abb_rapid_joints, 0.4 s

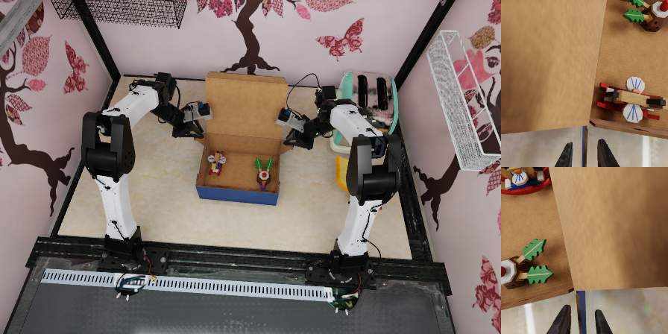R joints 8 113 86 -50 -38 -65, 394 -143 101, 9 63 -77, 98 -18 -4, 21. L joints -5 119 95 -59 39 76, 405 155 99, 2 -63 -77, -100 -8 4, 21. Camera -184 -35 915, 50 1 -87, 6 -100 2
T_ROB_R: MoveAbsJ [8.1,112.7,85.6,-49.7,-37.8,-65.5], vmax, fine, tool0;
T_ROB_R: g_MoveTo 20.8;
T_ROB_L: MoveAbsJ [-5.1,119.3,95.0,-59.4,38.9,75.6], vmax, fine, tool0;
T_ROB_L: g_MoveTo 20.6;

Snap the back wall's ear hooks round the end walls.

T_ROB_R: g_MoveTo 13.8;
T_ROB_L: MoveAbsJ [-5.1,119.3,94.9,-59.3,39.0,75.6], vmax, fine, tool0;
T_ROB_L: g_MoveTo 13.6;
